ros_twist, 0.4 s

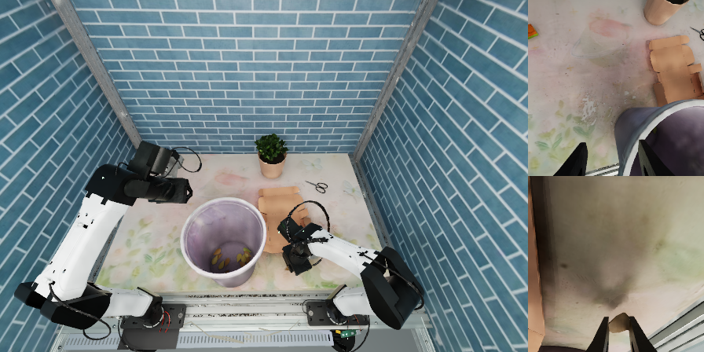R 146 -162 29, -6 14 -99, -91 -41 0, 17. L 276 188 321, 49 -20 -85, -11 -98 17, 44. Camera -125 -45 883, 64 -2 -77, -1 -100 2

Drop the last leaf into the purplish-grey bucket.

right_twist: {linear: {x: -0.001, y: -0.002, z: -0.004}, angular: {x: 0.00, y: 0.01, z: 0.00}}
right_gripper: {position: 0.000}
left_twist: {linear: {x: 0.000, y: 0.000, z: 0.000}, angular: {x: 0.00, y: 0.00, z: 0.00}}
left_gripper: {position: 0.045}
